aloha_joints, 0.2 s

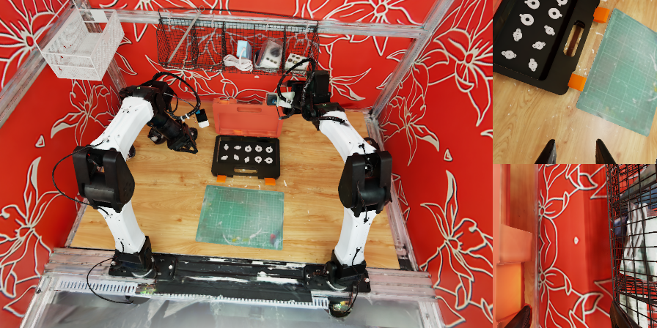R joints 14 115 100 -12 -18 -81, 561 -115 252, 75 49 -44, 51 -2 86, 61. L joints -6 106 98 -78 32 59, 347 179 194, 0 -54 -84, -92 -33 21, 32. Camera -153 -9 897, 54 1 -84, 6 -100 2
[-0.109, 1.848, 1.713, -1.364, 0.556, 1.032, 0.33, 0.250, 2.006, 1.738, -0.211, -0.314, -1.420, 0.64]

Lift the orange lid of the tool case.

[-0.108, 1.853, 1.713, -1.358, 0.551, 1.036, 0.34, 0.244, 2.054, 1.761, -0.266, -0.332, -1.419, 0.62]
